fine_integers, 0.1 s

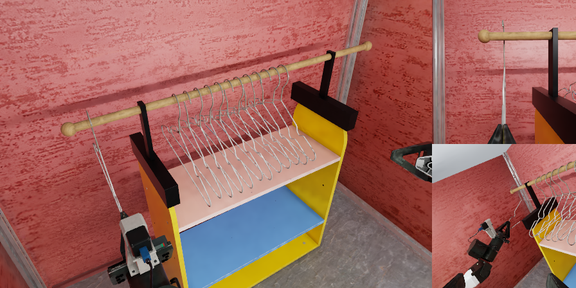R 211 -103 629, 56 81 17, 77 -43 -47, 70. L 410 323 537, 91 2 42, 2 -100 0, 2. Camera -2 351 952, 73 -37 -57, -47 -88 -3
21120,-10305,62947,-15048,-3572,-13744,6956,41002,32334,53684,-16890,-183,-26302,227

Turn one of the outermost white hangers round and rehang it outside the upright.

21113,-10308,62954,-15046,-3566,-13739,7014,41541,32412,52767,-17272,-287,-26103,0
